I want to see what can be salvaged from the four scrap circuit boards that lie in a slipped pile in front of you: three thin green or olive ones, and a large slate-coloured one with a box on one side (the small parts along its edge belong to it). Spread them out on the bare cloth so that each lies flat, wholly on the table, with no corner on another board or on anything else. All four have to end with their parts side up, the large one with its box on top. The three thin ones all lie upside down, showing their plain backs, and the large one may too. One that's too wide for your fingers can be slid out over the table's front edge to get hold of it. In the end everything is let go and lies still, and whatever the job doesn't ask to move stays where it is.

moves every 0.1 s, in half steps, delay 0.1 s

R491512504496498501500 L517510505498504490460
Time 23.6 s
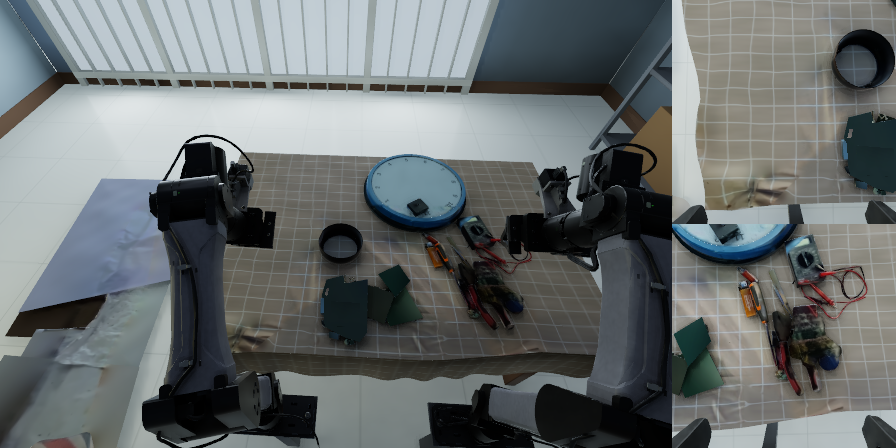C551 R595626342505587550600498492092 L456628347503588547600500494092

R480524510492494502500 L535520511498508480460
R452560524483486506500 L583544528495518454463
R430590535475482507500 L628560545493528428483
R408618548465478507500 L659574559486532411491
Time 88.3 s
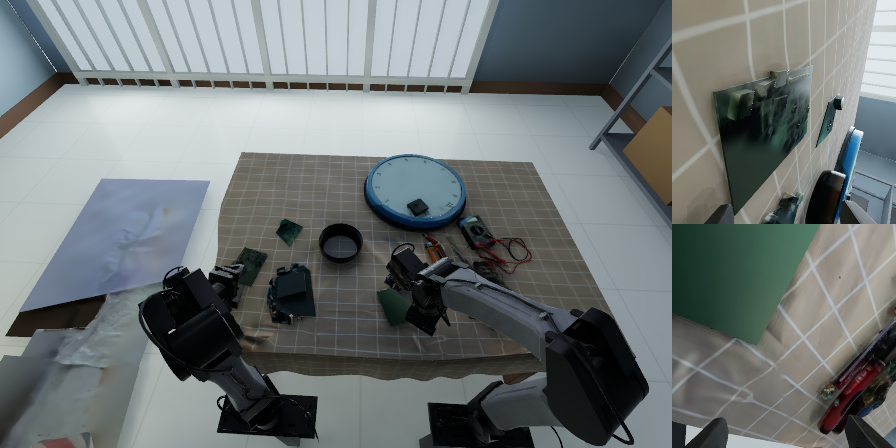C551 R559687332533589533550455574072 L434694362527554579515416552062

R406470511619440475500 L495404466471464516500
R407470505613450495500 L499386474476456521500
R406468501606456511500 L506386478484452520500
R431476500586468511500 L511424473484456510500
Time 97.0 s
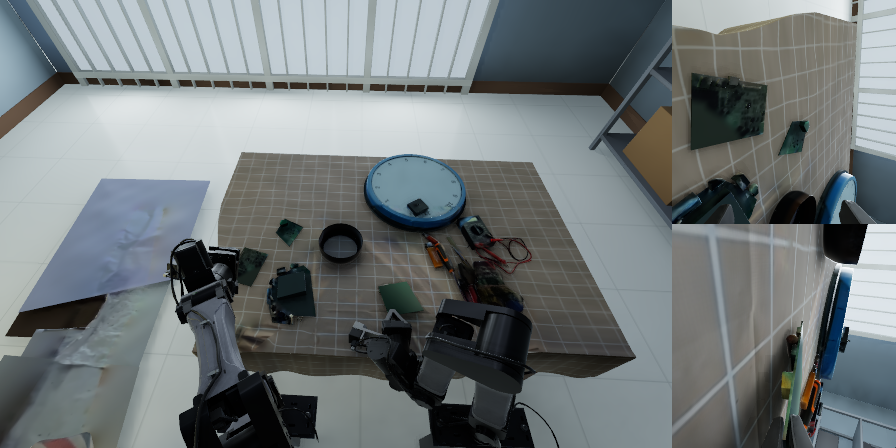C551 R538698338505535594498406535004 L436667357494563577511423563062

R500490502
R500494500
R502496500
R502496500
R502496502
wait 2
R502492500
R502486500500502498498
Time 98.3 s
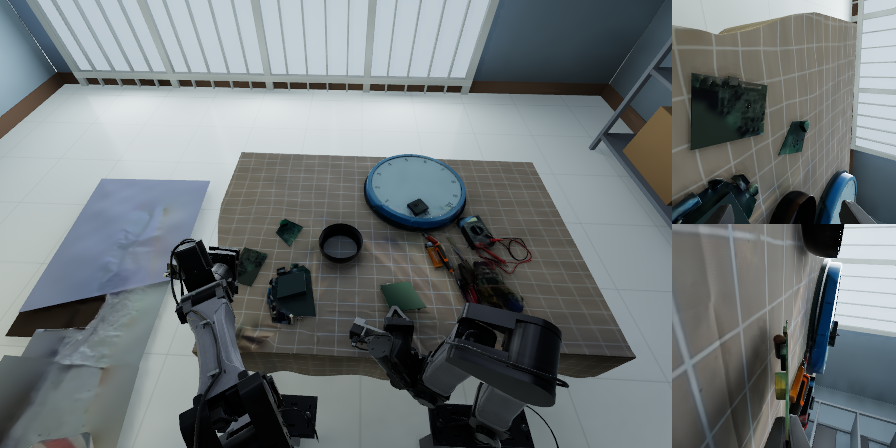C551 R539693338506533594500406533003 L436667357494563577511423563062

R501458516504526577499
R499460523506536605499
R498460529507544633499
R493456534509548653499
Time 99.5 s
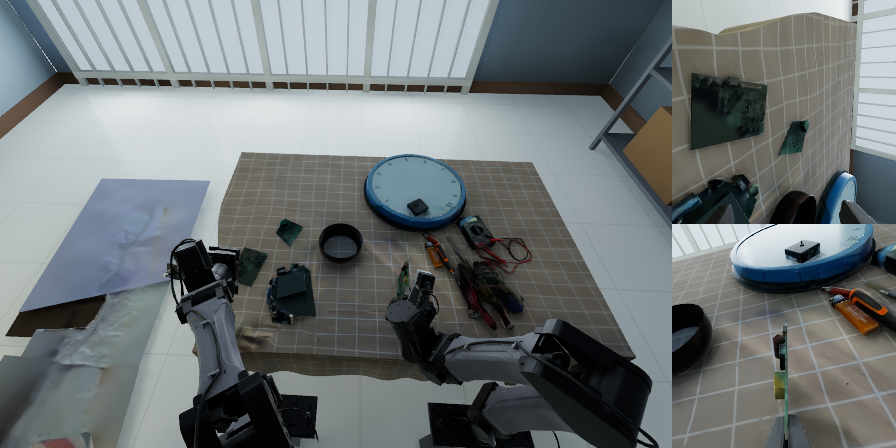C551 R547685347510538592594527478003 L436667357494563577511423563062

R478498550527546670499
R479500547528544664499
R482508541525536638499
R485512534522528614499
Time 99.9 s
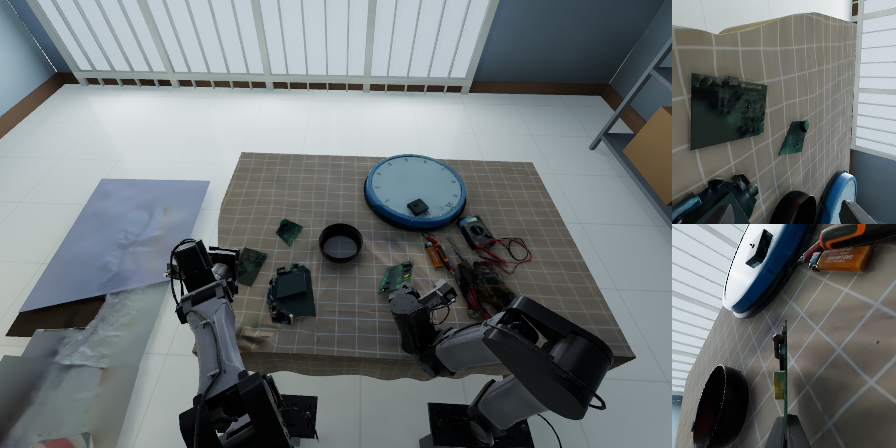C551 R547690353510538592545581462003 L436667357494563577511423563062

R487512525518518584499
R488512519515510562499
R485506515513504542499
R486506511510500529499
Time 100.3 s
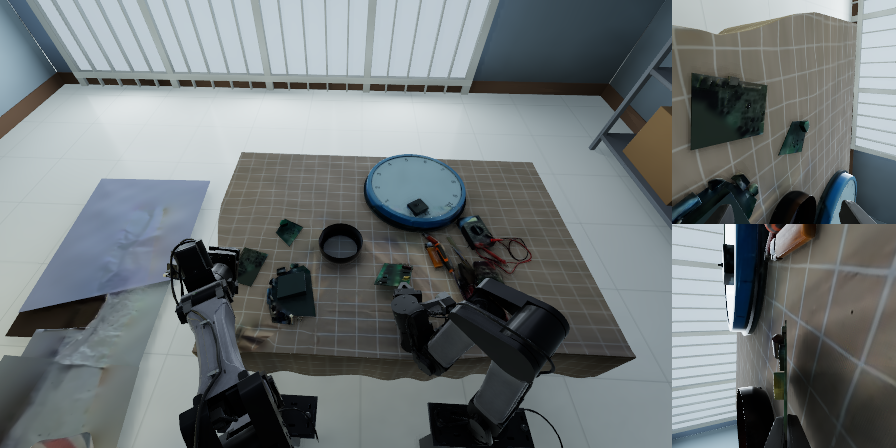C551 R547696355509537593508592462003 L436667357494563577511423563062

R486504509508496519499
R487504507507496513499
R489502506506494511499
R489500504504494509499
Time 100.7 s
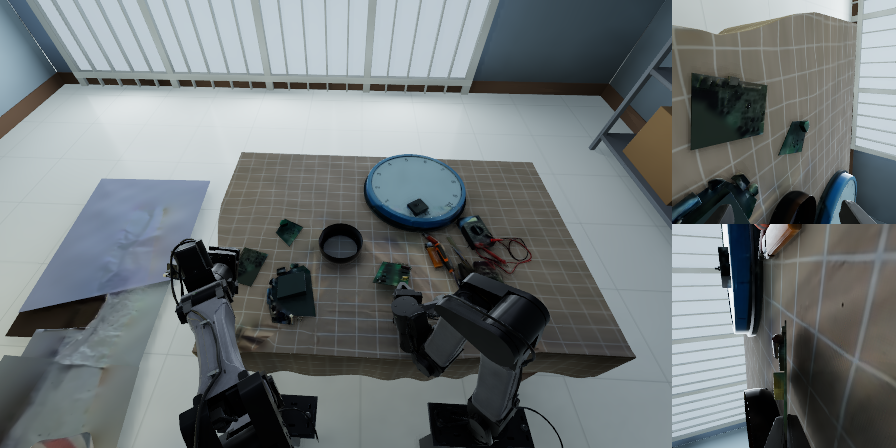C551 R546697356508535593502594465003 L436667357494563577511423563062

R491498504504494507499
R491498504504494507499
R491498504503494505499
R491498504503494505499
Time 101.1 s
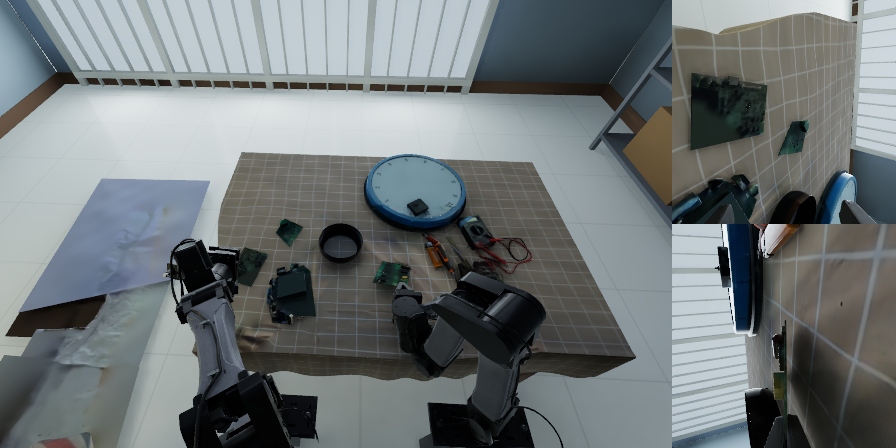C551 R546697356507535594501594465003 L436667357494563577511423563062

R490498502503496505499
R492498502
R496496501
R498496500
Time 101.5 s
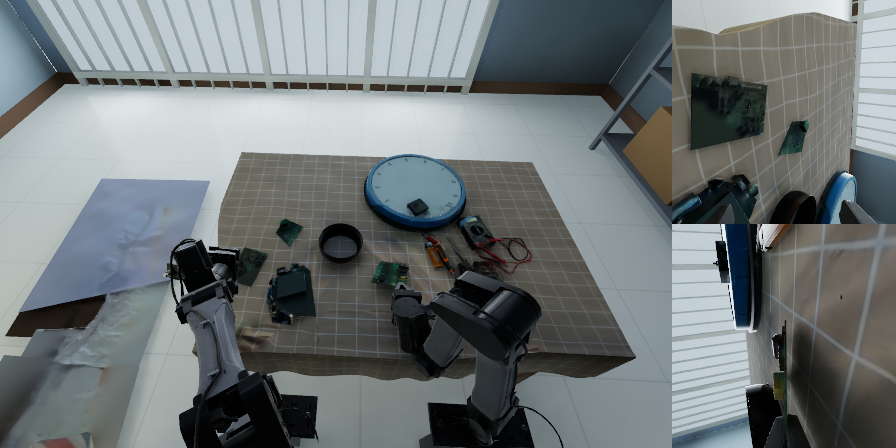C551 R545697356505534594500594466003 L436667357494563577511423563062

R498496502
R500496502
R500496502
hold
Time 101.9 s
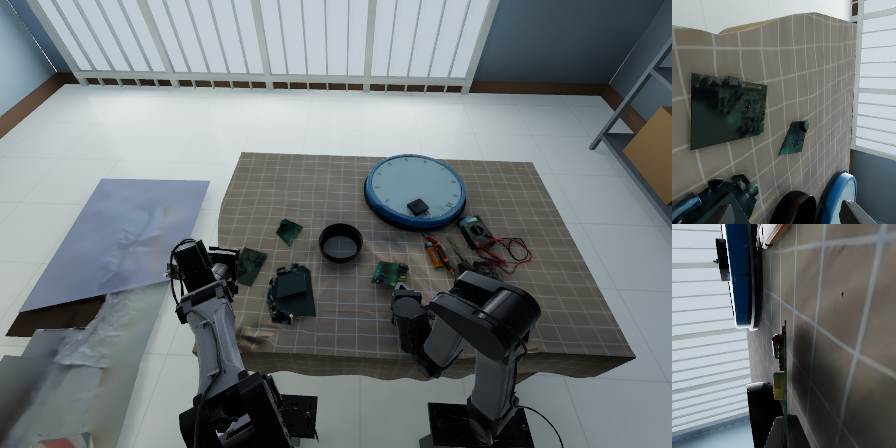C551 R545697356504534594499594466003 L436667357494563577511423563062

hold
hold
R504508499491500498540
R505518497482500493540
R509524494470500492540
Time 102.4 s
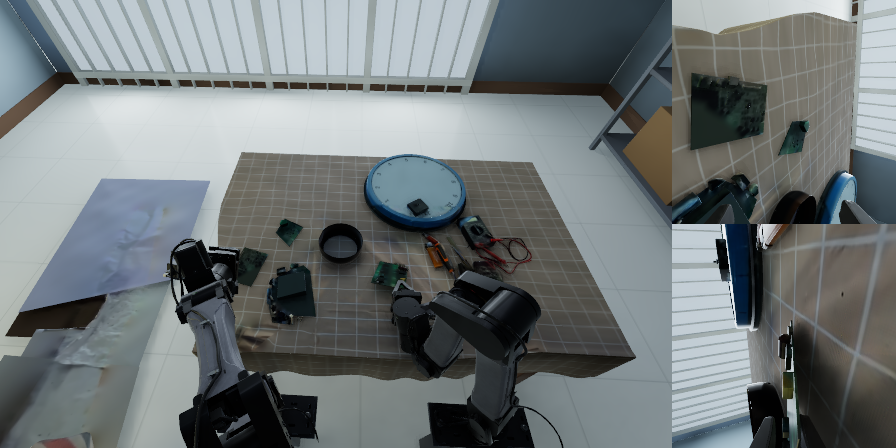C551 R545698356504535594499594465028 L436667357494563577511423563062

R507524496464500493520
R503516493462500496512
R499516486459500498500
R497512474463498500500
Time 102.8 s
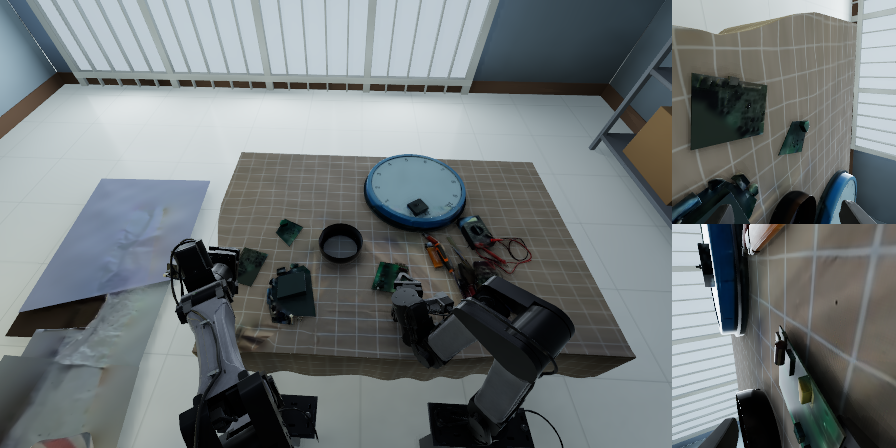C551 R546698357505545589499589455059 L436667357494563577511423563062

R496506470470498502500
R499504467477500499500
R499498467483500497500
R505486464484498491500
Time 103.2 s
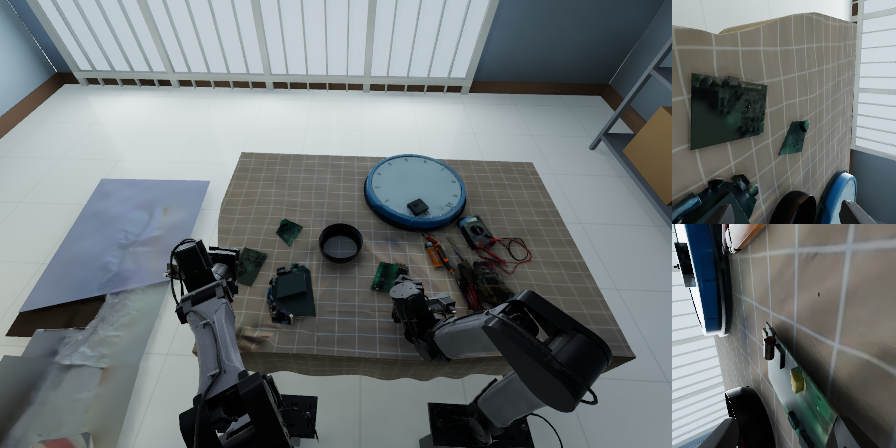C551 R546697354504554584497584446059 L436667357494563577511423563062

R508474460483494487500
R512446459477478480500
R512426461473462471500
R510410469480454472500
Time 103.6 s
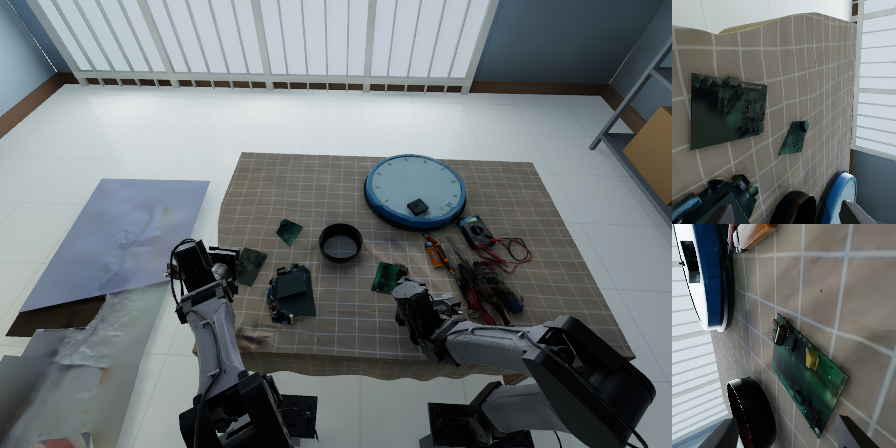C551 R546689350501557582500582443059 L436667357494563577511423563062

R513412475484452471500
R515446472482456471500
R510468471483462475500
R503490473484472481500
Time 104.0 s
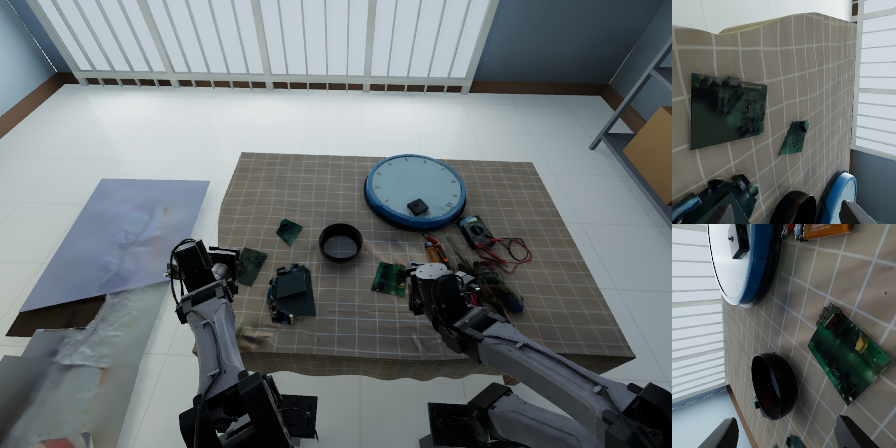C551 R548673350491557582515582445059 L436667357494563577511423563062

R499500476487480486500
R497500484492486489500
R500494490494490493500
R500490492497492495500
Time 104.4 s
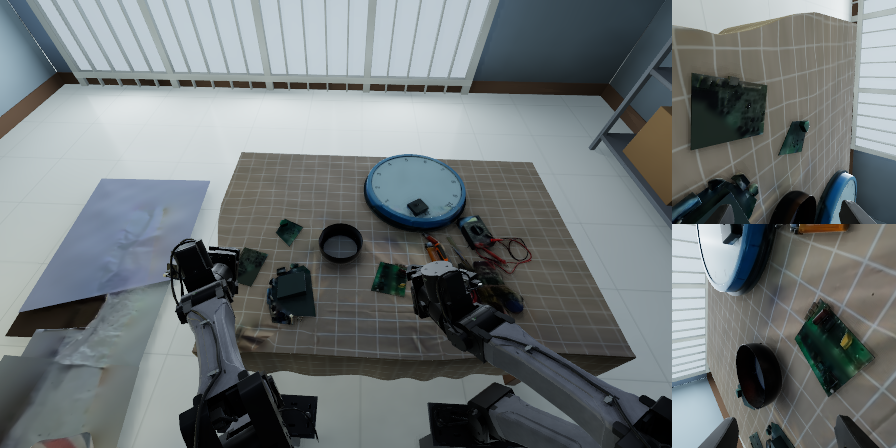C551 R548673347488562578524578442059 L436667357494563577511423563062

R501490494497494495500
R501488494
R499492496
hold
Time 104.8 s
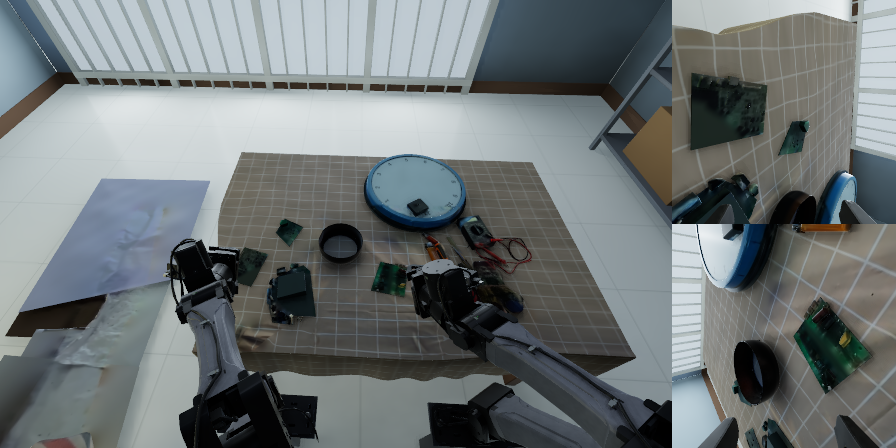C551 R548672347487563577527577442059 L436667357494563577511423563062

hold
hold
hold
hold
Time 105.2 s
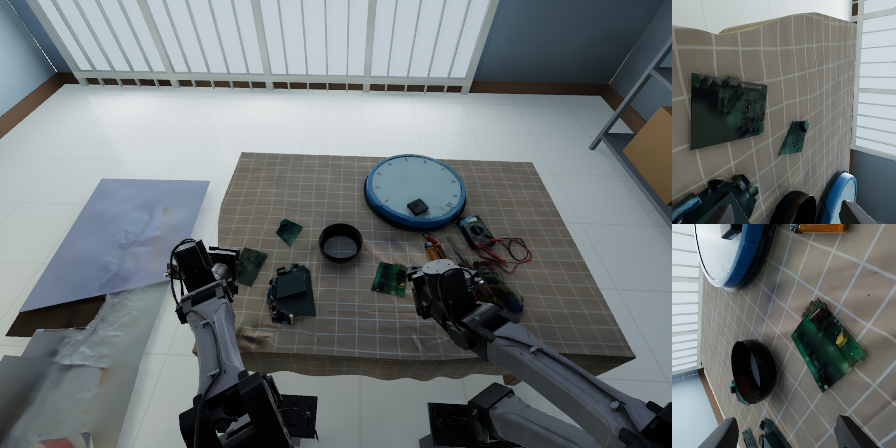C551 R549672346487563576528576441059 L436667357494563577511423563062

hold
hold
hold
hold
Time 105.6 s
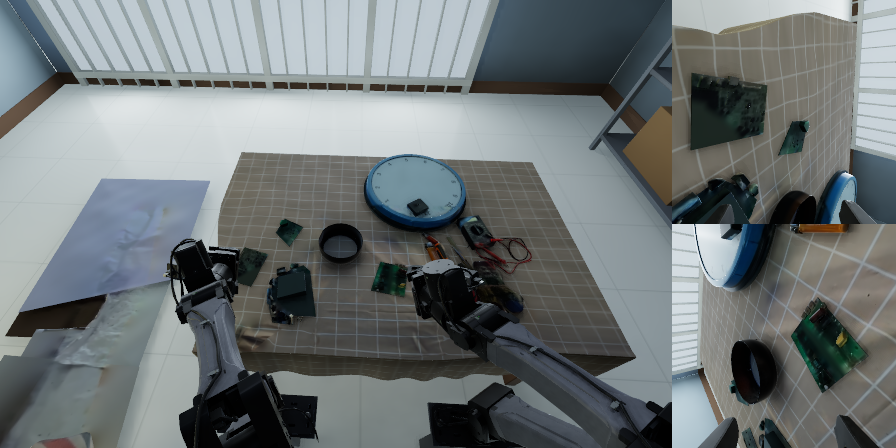C551 R549672346487563576528576441059 L436667357494563577511423563062

hold
hold
hold
hold
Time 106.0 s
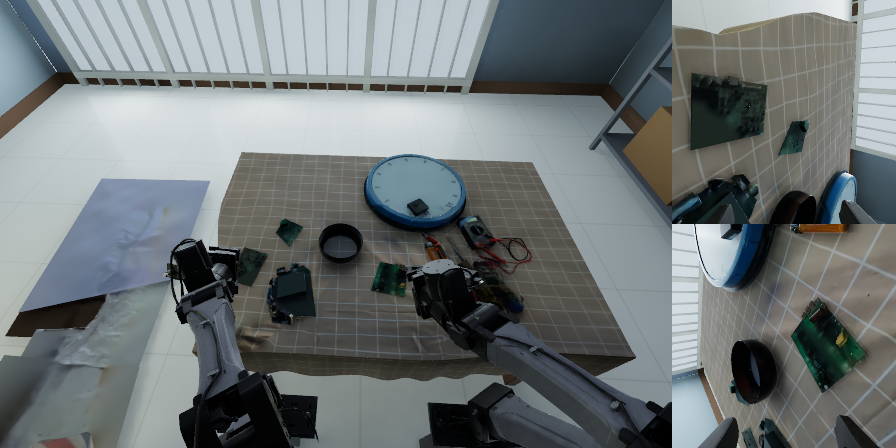C551 R549672346487563576528576441059 L436667357494563577511423563062

hold
hold
hold
hold
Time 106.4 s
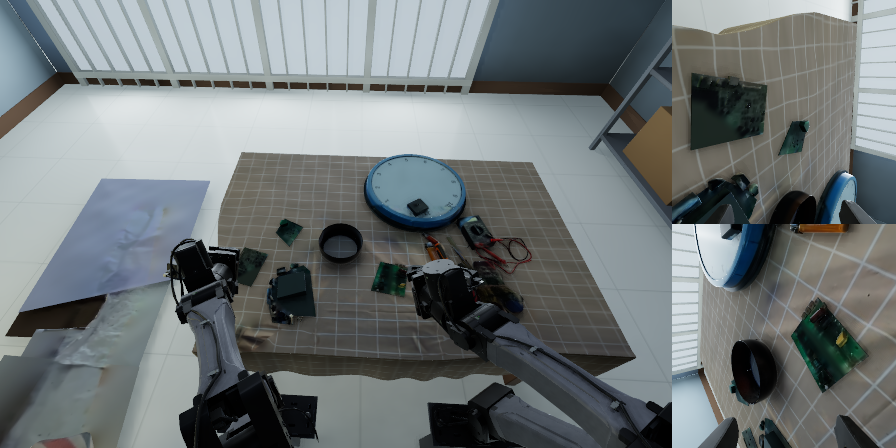C551 R549672346487563576528576441059 L436667357494563577511423563062

done
